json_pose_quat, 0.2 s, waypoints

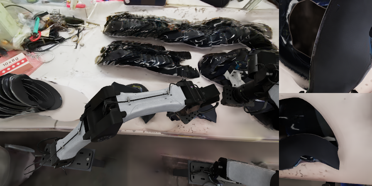R 259 -299 142, 15 12 -98, 4 -99 -12, 0. L 225 -150 65, 20 -14 -97, -70 -72 -4, 50. Camera -22 13 703, 45 3 -89, 11 -99 2
{"right": {"position": [0.259, -0.299, 0.142], "rotation": [0.060, -0.995, -0.013, -0.076], "gripper": 0.000}, "left": {"position": [0.225, -0.150, 0.065], "rotation": [0.028, 0.919, -0.376, 0.120], "gripper": 0.050}}

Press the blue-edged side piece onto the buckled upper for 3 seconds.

{"right": {"position": [0.255, -0.288, 0.108], "rotation": [0.080, -0.996, -0.010, -0.041]}, "left": {"position": [0.225, -0.141, 0.077], "rotation": [0.062, 0.944, -0.312, 0.090], "gripper": 0.041}}
